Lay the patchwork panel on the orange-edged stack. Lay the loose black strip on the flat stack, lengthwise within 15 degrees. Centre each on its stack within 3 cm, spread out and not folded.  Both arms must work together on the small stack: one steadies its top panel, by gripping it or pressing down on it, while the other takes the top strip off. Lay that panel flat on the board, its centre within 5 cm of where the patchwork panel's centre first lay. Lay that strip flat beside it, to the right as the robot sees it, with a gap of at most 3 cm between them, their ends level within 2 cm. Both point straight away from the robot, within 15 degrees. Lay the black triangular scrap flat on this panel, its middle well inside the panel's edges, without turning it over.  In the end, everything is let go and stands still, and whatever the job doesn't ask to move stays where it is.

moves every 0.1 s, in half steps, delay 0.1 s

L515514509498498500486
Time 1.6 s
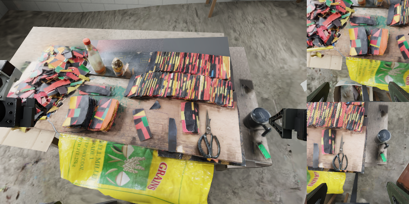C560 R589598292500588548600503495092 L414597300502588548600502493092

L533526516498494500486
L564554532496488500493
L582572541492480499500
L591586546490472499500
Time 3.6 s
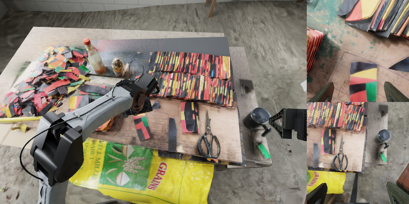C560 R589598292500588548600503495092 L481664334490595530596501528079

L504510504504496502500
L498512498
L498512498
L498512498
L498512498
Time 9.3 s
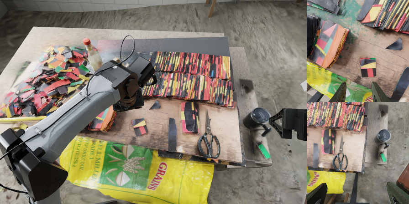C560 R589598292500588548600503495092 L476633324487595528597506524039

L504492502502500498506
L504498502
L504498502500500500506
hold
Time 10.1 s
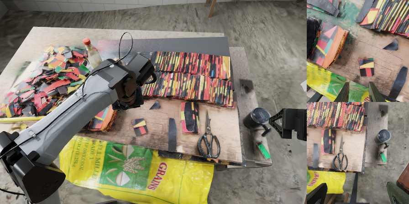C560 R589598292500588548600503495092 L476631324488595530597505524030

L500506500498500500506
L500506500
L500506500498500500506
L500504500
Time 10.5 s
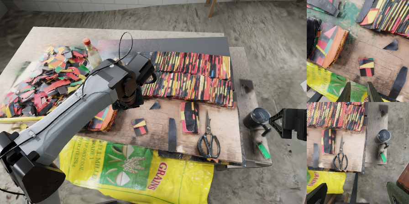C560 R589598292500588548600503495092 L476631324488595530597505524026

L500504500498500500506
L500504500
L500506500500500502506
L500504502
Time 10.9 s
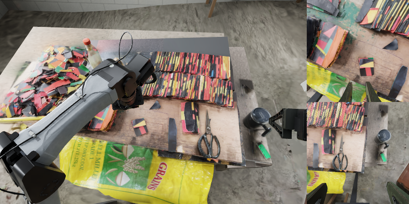C560 R589598292500588548600503495092 L476631324488595529597504524021

L500504502500500502506
L500504502
L500504502500500502506
L500504500
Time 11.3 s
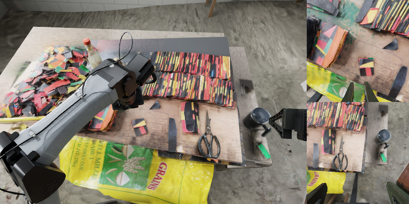C560 R589598292500588548600503495092 L476631324488595529597505524016

L498502500500500500506
hold
L498500500500500500506
hold
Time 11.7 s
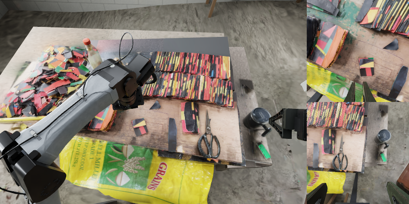C560 R589598292500588548600503495092 L476632324488595529597505524012

L498500500500500500506
hold
L498500500500500500506
hold
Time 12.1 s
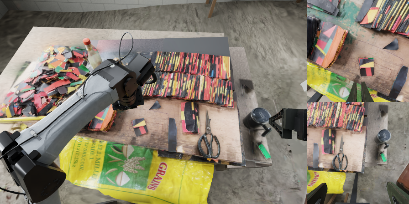C560 R589598292500588548600503495092 L476632324488595529597505524007

L498500500500500500506
hold
L498500500500500500506
hold
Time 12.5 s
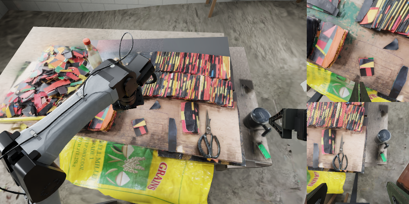C560 R589598292500588548600503495092 L476632324488595529597505523003

L500500500500500500506
hold
L500502500500500500506
hold
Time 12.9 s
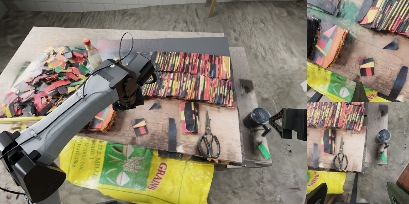C560 R589598292500588548600503495092 L476632324488595529597505523000

L508516493502498498540
L517530485504498498540
L530558466504496496540
L545568453511492491539
L543570451511490491528
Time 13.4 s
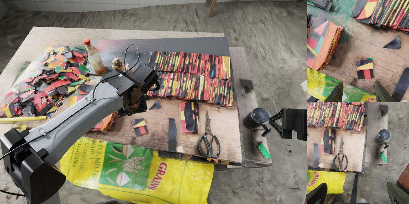C560 R589598292500588548600503495092 L481644321490595531597503522069

L535566456511488491509
L522560473508488493500
L513556481508488495500
L507542488506490496500
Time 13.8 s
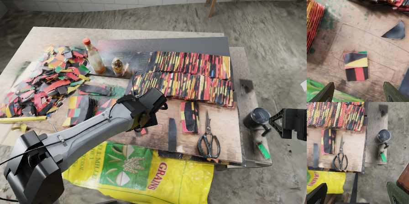C560 R589598292500588548600503495092 L487657316493594534597498525077

L503538492504492498500
L500522496502494500500
L498512496
L498508496
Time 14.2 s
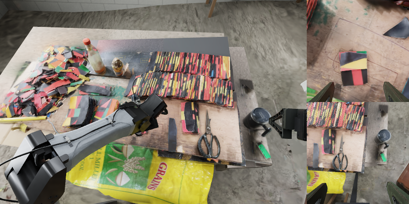C560 R589598292500588548600503495092 L487661315494594535596496527077

L498508496
L498508496
L498508496
L498508496
L498508496
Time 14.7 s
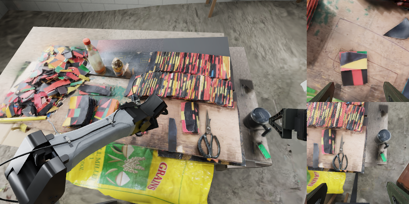C560 R589598292500588548600503495092 L487661315494593535596496528077

L498508498
L500506498
L500504500
hold
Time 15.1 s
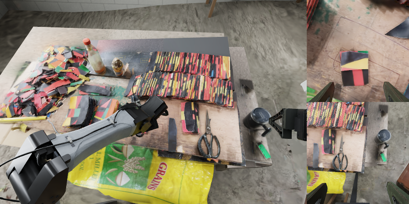C560 R589598292500588548600503495092 L487662315493593535596497528077

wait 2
L496510496498500504500
L493520492494498506500
L493532492494498506500
L494538494494498506500
L496540496
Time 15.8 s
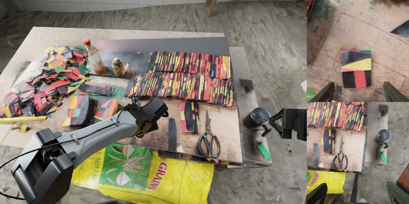C560 R589598292500588548600503495092 L486666314490594532596501529077

L500540498
L498534498
L498530498
L500518500
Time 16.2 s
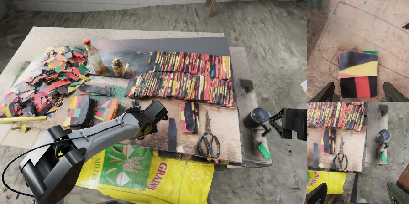C560 R589598292500588548600503495092 L486672314489594532596501529077

L500508500
L500504500500500498495
L500504500500500498495
L498504498500500500492
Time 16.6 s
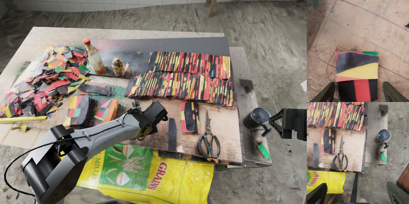C560 R589598292500588548600503495092 L486673314490594532596500529073

L498504496500500500492
L496504496498500500492
L496504496498500500492
L498504496498500500492
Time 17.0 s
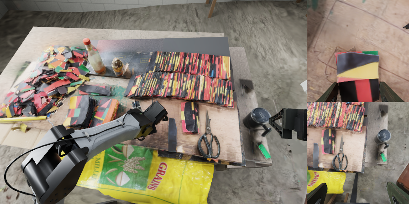C560 R589598292500588548600503495092 L486673314490594533596500529061

L498504496498500500492
L498504496498500500492
L498504496498500500495
L498504496498500500495
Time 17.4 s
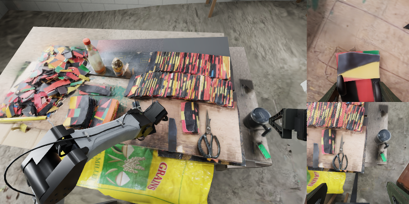C560 R589598292500588548600503495092 L486673314490594533596500529060

L498504496496500500506
L498504496
L498504496
L500494498498500498500
L502484498500500496500
L500466498
L500448498
L504426500
L513408509505500492500
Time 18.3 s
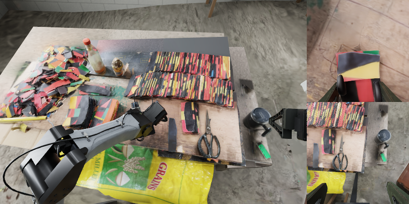C560 R589598292500588548600503495092 L484673311485595529595506529060

L525390522509500489500
L530380530513500485500
L528368532513500483500
L524360532513500485500
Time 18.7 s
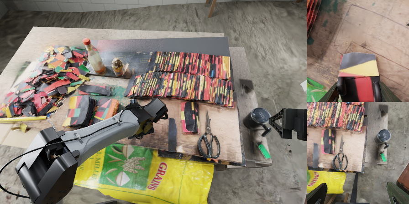C560 R589598292500588548600503495092 L483663311483595527595509529060

L520334539513500483500
L517314547515500483500
L506312561515506481500
L495326570515510483500
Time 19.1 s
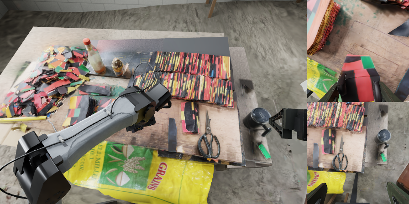C560 R589598292500588548600503495092 L485640315485595528595506529060

L468378588511524489500
L451428605507538492500
L428474616500552498500
L420488619500564500500
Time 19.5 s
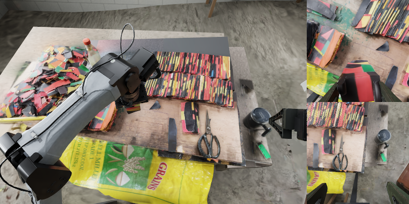C560 R589598292500588548600503495092 L475627330491594532598502520060

L424488623502572496500
L428482624504576496500
L429492604504566494500
L429508578504556496500
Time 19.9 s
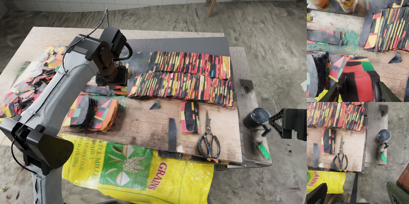C560 R589598292500588548600503495092 L460629350500595531600502494060

L445508545504540496500
L464500532508528495500
L485494515506518494500
L498484504506514494500
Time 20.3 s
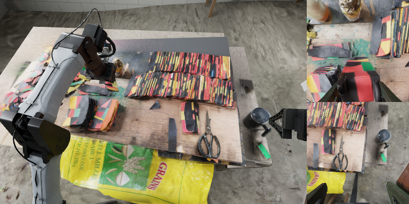C560 R589598292500588548600503495092 L451635355503596528598503481060

L502468506510510493500
L500464504510506493500
L500456504510504493500
L500450506512504493500
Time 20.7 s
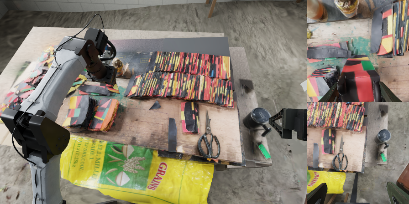C560 R589598292500588548600503495092 L451637355504596527597502478060

L498450506512502495500
L500454506512502495500
L502466506510502497500
L502482506
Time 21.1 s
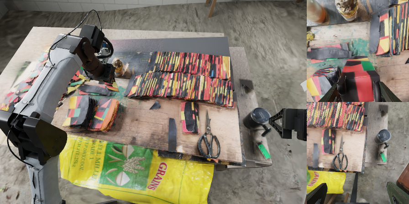C560 R589598292500588548600503495092 L451632355507595531597500477060

L502496506
L500504504
L500508502
L500512500
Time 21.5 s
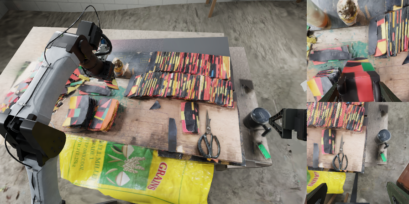C560 R589598292500588548600503495092 L451630356508594533597500476060

L500512500
L500512500
L498512500
L498512498
L498510498
L498512498
L498512498
L498512498
L498510498
L500510498
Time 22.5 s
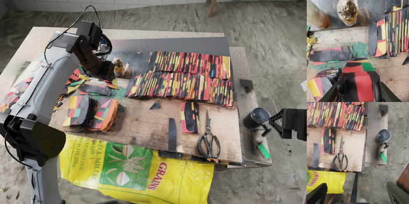C560 R589598292500588548600503495092 L451630356508594534597500476060

L500508498
L500508498
L500506500
L500504500
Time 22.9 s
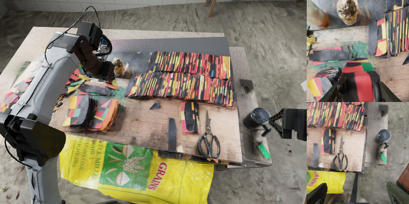C560 R589598292500588548600503495092 L451630356508594533597500476060

L500504500
L493510480498498500500
L488516461498500498500
L478514430498500494500
L475482418507500490500
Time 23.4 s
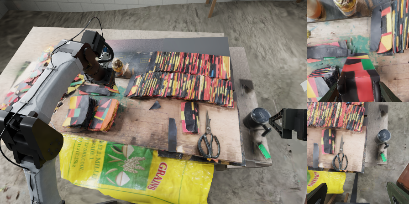C560 R589598292500588548600503495092 L449641350506596526597500477060

L475474414511500485500
L479486416511500483500
L483512417505502482500
L485528417501504482500
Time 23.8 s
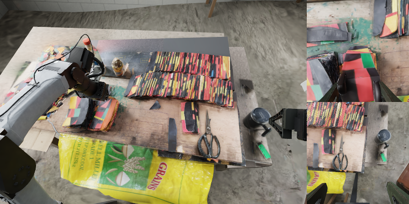C560 R589598292500588548600503495092 L444644336512595529598494479060

L493536425501504480500
L497538430503504480500
L502534438505504480500
L506534440505504482500
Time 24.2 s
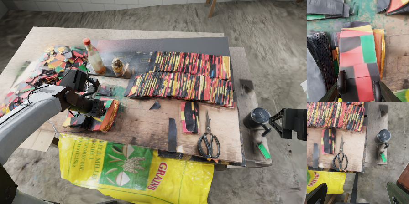C560 R589598292500588548600503495092 L441656324519595526597487479060

L509520456505504484500
L508508470505504488500
L509492487507504490500
L508486493508504493500
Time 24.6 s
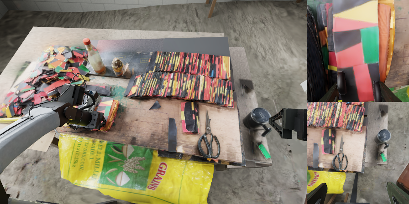C560 R589598292500588548600503495092 L441661317523594526596482479060

L508486495506504494500
L506486494504504494500
L508484495504504494517
L508482497504504496517
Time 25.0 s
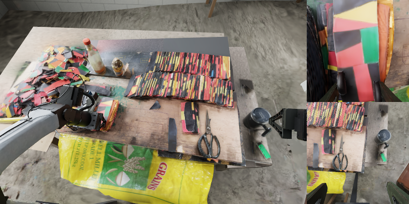C560 R589598292500588548600503495092 L440662317524593527596481479066

L508480497504504496510
L510478497504504496500
L510478497504504496500
L510478499504504496500
